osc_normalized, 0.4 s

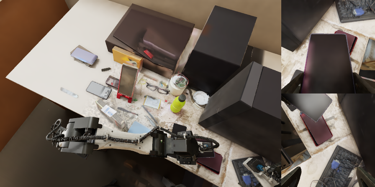R 189 -422 192, 29 26 -92, 86 -49 14, 93. L 214 -228 110, 33 -67 -67, -91 -42 -2, 82. Camera 84 -32 794, 36 17 -92, 42 -91 0

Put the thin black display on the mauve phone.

[0.000, 0.000, 0.000, 0.000, 0.000, 0.000, -1.00, 0.034, -0.305, -0.131, -0.026, -0.001, -0.391, 0.14]
